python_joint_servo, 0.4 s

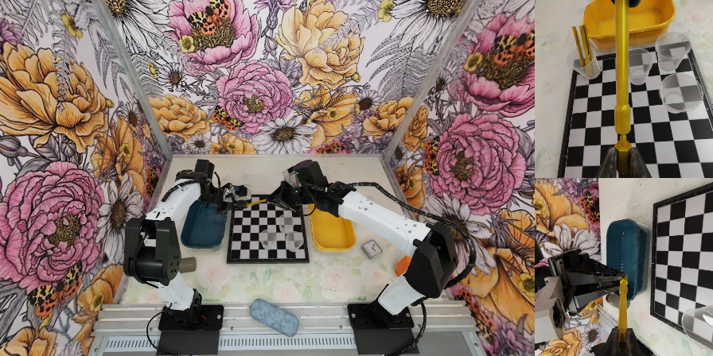R joints 41 93 78 -24 -23 60, 310 50 240, 29 76 -58, 0 -61 -80, 6. L joints -6 96 74 -53 50 86, 327 144 179, 8 -79 -61, -98 5 -19, 12. Camera -126 68 879, 64 -1 -77, -1 -100 1
right.servo_j([0.712, 1.629, 1.368, -0.415, -0.404, 1.055])
right.gripper.move(0.006)
left.servo_j([-0.097, 1.678, 1.285, -0.930, 0.881, 1.498])
left.gripper.move(0.012)

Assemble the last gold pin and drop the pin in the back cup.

right.servo_j([0.712, 1.629, 1.368, -0.418, -0.406, 1.055])
right.gripper.move(0.000)
left.servo_j([-0.109, 1.669, 1.290, -0.931, 0.869, 1.486])
left.gripper.move(0.000)
